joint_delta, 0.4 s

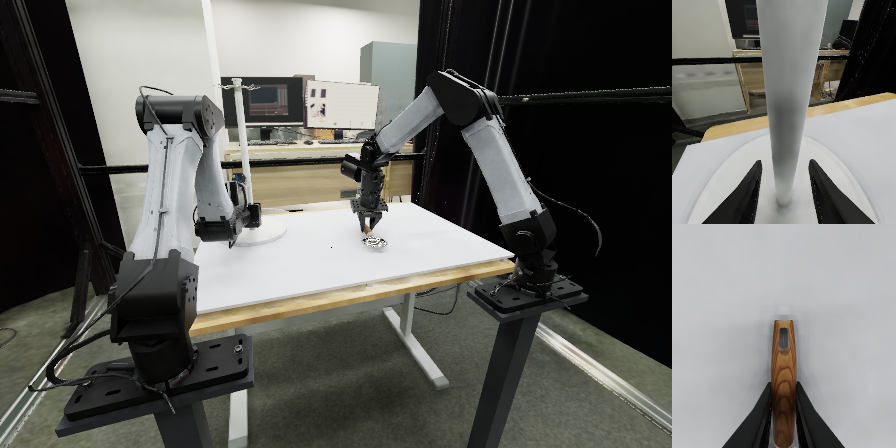R joints 25 123 85 -41 8 34, 413 -147 16, 24 -5 -97, -18 -98 1, 24. L joints -10 129 51 69 8 1, 520 190 70, 93 -32 -17, -32 -95 1, 50. Camera -326 180 341, 89 -27 -36, -30 -96 0

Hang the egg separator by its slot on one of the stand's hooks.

R500500500500500500476 L500500499485501499499
